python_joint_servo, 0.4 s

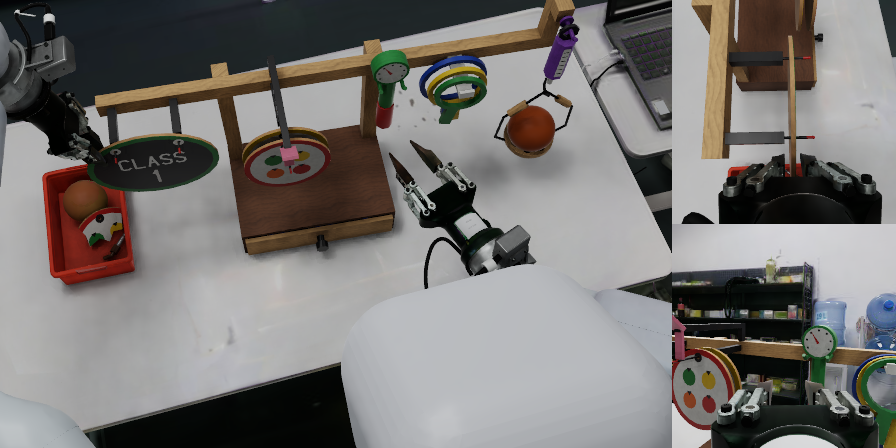R joints -44 24 -24 118 50 16 31, 538 -180 280, 95 31 -3, 31 -95 0, 36. L joints -45 -64 102 -41 -53 -2 80, 649 240 275, -3 -29 -96, -100 8 0, 17. Camera -31 79 1314, 42 -12 -90, -27 -96 0
right.servo_j([-0.766, 0.416, -0.419, 2.057, 0.881, 0.276, 0.540])
right.gripper.move(0.036)
left.servo_j([-0.790, -1.109, 1.781, -0.707, -0.926, -0.031, 1.395])
left.gripper.move(0.017)

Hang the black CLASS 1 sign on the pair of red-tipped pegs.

right.gripper.move(0.037)
left.servo_j([-0.841, -1.098, 1.779, -0.696, -0.926, -0.034, 1.462])
left.gripper.move(0.018)
